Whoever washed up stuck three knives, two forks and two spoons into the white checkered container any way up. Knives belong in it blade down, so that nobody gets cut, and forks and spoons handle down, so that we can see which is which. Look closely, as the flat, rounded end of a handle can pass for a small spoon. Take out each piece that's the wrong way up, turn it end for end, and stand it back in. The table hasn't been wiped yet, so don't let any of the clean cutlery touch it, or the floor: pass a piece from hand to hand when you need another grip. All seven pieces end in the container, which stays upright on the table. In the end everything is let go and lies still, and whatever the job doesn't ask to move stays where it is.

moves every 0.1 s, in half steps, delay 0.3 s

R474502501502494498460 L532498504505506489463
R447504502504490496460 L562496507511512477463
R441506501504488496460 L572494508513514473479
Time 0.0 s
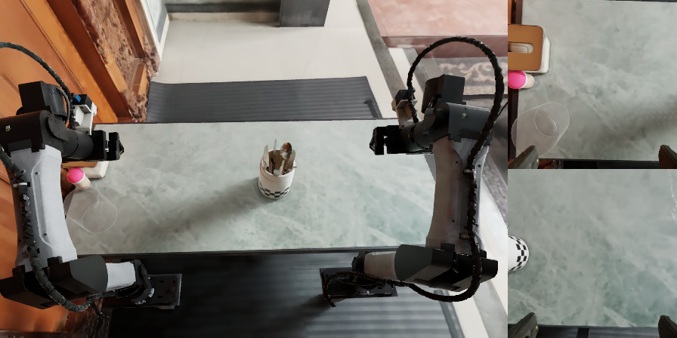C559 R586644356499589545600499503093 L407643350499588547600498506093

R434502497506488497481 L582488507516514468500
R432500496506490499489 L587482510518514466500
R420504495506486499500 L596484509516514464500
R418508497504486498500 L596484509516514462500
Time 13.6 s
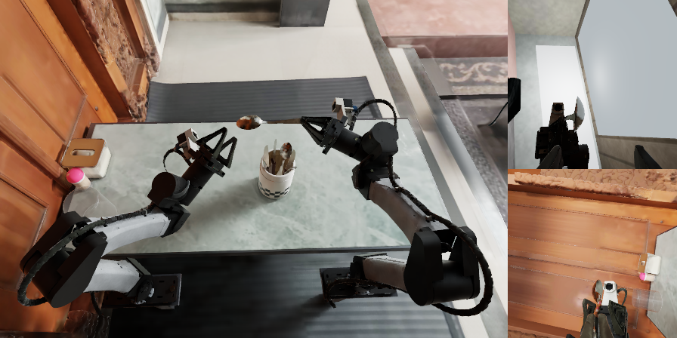C559 R530635369413490548496599515005 L487634358561460569466409478056

R503472494512502501496 L521528527489498507500
R503472494512502501496 L521530525487498509500
R502474496512502501496 L521530525489498509500
R502480498508502501496 L518530522489498509500
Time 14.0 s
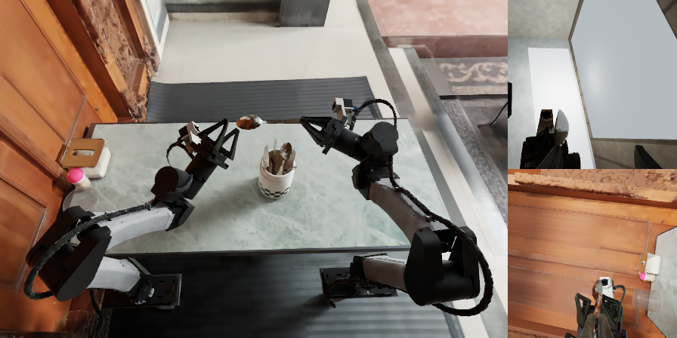C559 R530635369413490548496599515005 L488630361559457569463410476056

R502488502 L513530514491498507500
R502490502 L505526507493500505500
R502490502 L504526504493500505500
R500490502 L503526506493498505500
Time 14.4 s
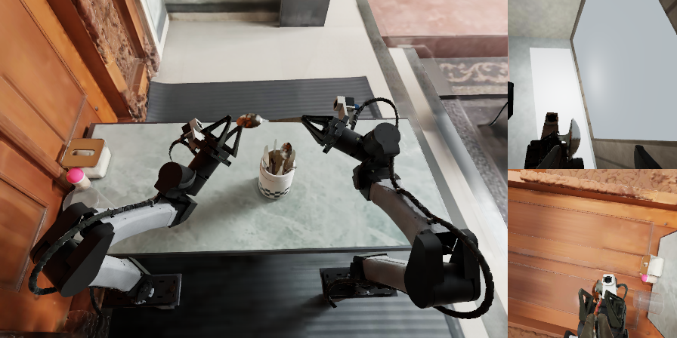C559 R530633368413487548496598518005 L490630363559459569464410477056

R502490502 L506526505493500505500
R502490502 L506526505493500505500
R500490502 L506526505493498505500
R500492502 L506526505493500505500
R500490502 L506526505493500505500
R500492502 L503526506493498505500
R500492502 L506526505493500505500
R500492502 L506526505493500505500
R500492502 L506526505493500505500
R500492502 L508526503493500505500
R500492502 L507526505493500505500
R500494500 L506526505493498505500
L503526506493498505500
L503526506493498505500
L503526506493498505500
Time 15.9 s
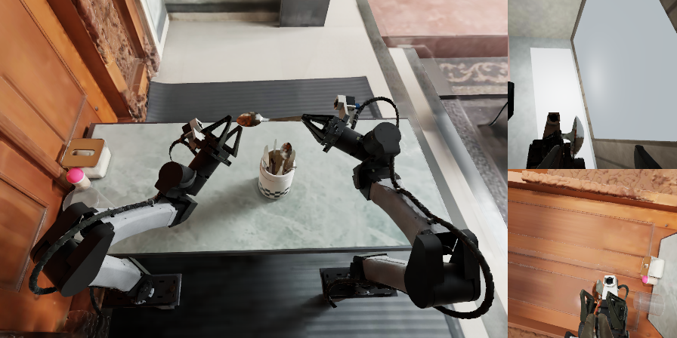C559 R530632369413487548496598519005 L490630363559459569464410477056

L517516508502500504500
L531506512509502505500
L534498518511502505491
L530482518516502502491
L521476514514502500486
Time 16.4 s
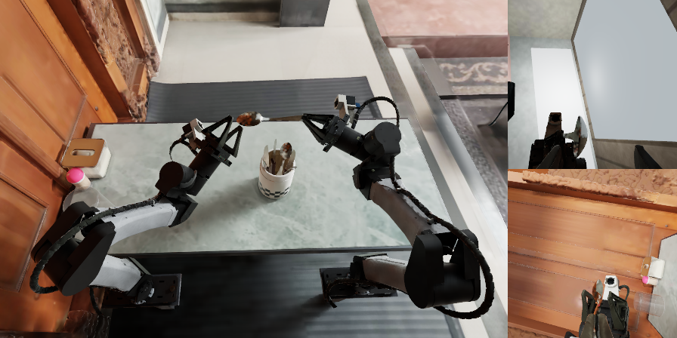C559 R530632369413487548496598519004 L491631363560460569465409477056

L517484512510500501491
L509498509504500502486
L504506504498498502490
L502508504498500502487
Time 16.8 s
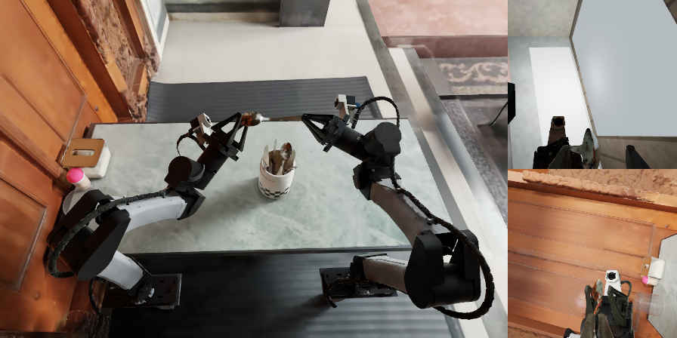C559 R530632369413487548496598520004 L495630367561457567466410473041

L504508502498500502492
L502508504
L504508502
L502508502
